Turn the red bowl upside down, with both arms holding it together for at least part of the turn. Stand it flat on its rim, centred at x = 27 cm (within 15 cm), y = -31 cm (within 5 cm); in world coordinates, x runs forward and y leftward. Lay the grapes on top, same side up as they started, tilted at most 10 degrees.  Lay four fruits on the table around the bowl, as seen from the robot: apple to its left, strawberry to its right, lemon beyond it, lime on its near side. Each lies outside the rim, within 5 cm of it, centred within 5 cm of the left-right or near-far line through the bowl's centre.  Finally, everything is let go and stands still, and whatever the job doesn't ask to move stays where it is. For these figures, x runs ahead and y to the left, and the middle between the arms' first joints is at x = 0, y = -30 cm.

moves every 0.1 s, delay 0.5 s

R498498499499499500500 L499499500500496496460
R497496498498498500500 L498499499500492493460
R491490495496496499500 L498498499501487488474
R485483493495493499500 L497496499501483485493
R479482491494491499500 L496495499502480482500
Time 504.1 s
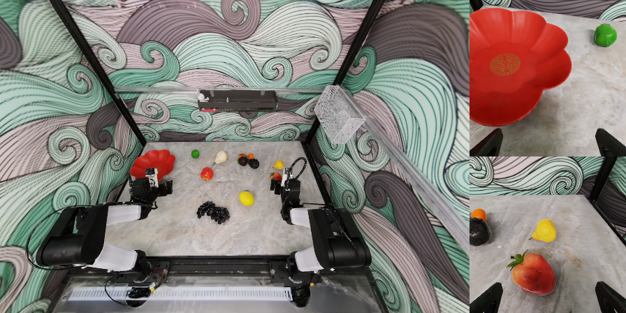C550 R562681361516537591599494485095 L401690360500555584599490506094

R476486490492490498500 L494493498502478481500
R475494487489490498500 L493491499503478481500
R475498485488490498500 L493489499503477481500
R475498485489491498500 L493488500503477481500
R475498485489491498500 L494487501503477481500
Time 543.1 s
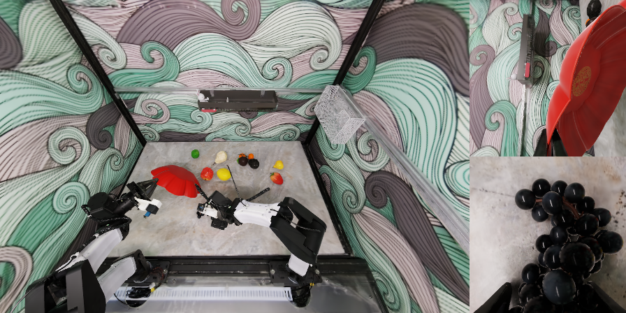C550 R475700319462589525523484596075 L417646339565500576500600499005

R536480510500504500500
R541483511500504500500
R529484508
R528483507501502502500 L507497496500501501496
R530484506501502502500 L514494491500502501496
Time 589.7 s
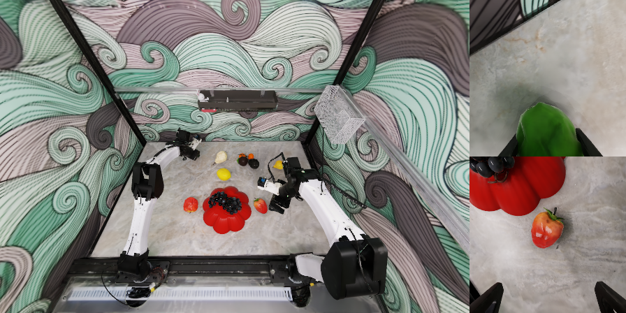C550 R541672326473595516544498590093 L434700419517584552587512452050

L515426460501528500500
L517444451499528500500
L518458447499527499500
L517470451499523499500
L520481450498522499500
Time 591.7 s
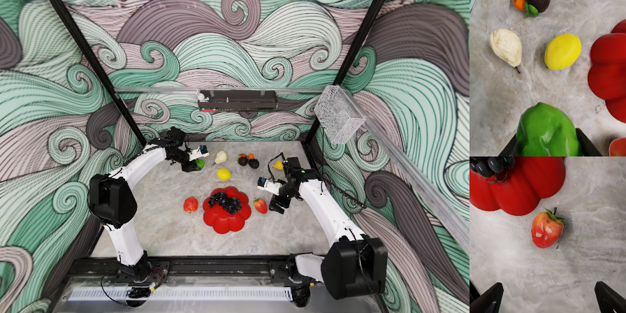C550 R541672326473595516544498590093 L454668369546586522526511404050

L515488458500515497500
L514490455500516497500
L516492448499518497500
L513491457499515497500
L513490458499515497500
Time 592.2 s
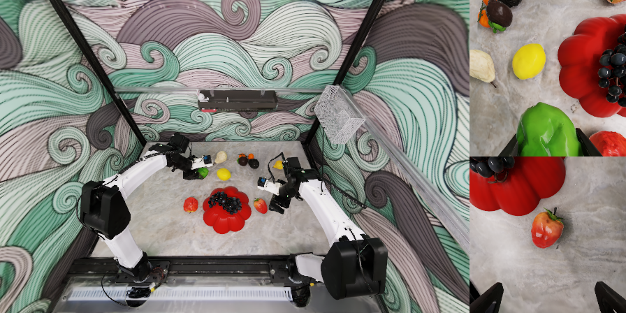C550 R541672326473595516544498590093 L460667356550585515508512401050

L513492455498516497500
L515493447498518498500
L512492455497515497500
L511491456498514497500
L510492455498515497500
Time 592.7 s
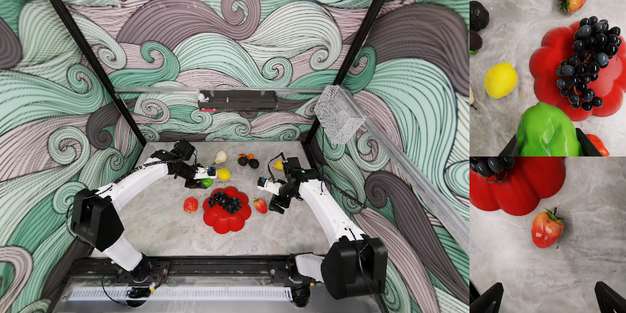C550 R541672326473595516544498590093 L466666344552585508492514401050

L512494448497517498500
L510493456497514498500
L509493456497514498500
L509494454497515498500
L511494448497517498500
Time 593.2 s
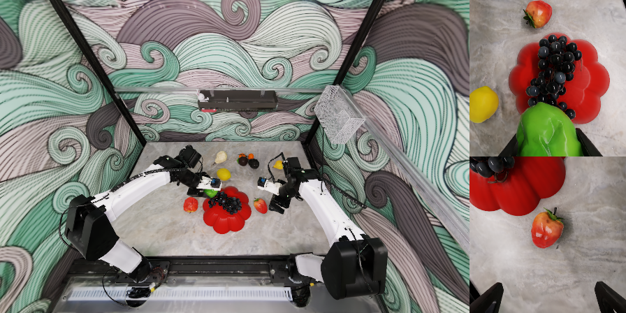C550 R541672326473595516544498590093 L472666331552585499475514404050

L507494457497514498500
L506497458496514498500
L506502456496516498500
L507504454496517499500
L509512454497519498500
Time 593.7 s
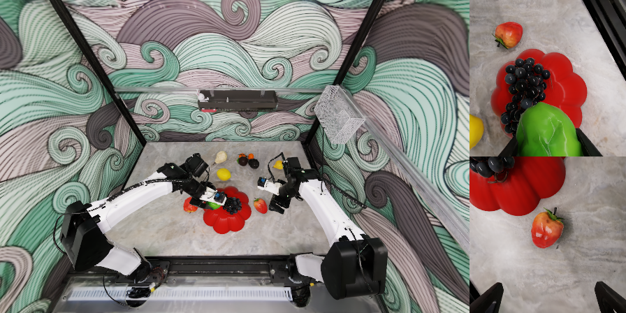C550 R541672326473595516544498590093 L479666316551585489458514410050

L508517460497519497500
L506521467497518497500
L506527472497518497500
L506534476497518498500
L504540476497519498500
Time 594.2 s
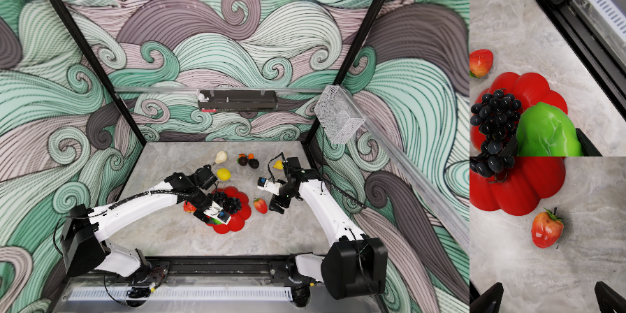C550 R541672326473595516544498590093 L484669302547586479441512420050

L502527481497514498500
L502523483497513497500
L503521485497512496500
L501525484497511498500
L499524483496510499500
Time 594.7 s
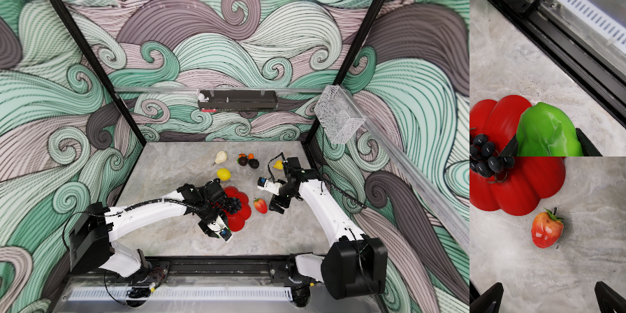C550 R541672326473595516544498590093 L487682293541586469426511434050

L498519486496508499500
L498514489496506498500
L497512489496505499500
L496510488495504499500
L496509488495504499500
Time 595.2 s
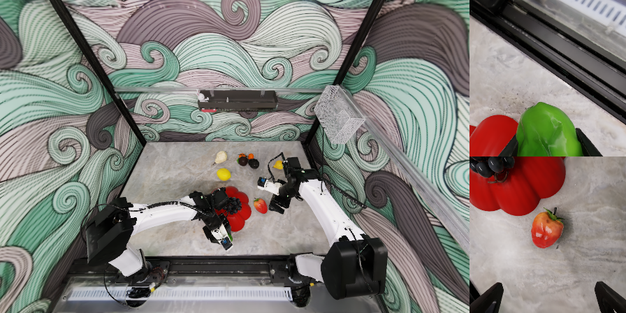C550 R541672326473595516544498590093 L488691290538586466419513443050

L495509488495504500500
L494510487494504500500
L494509487494504500500
L494506487494503501500
L494502488494503501500
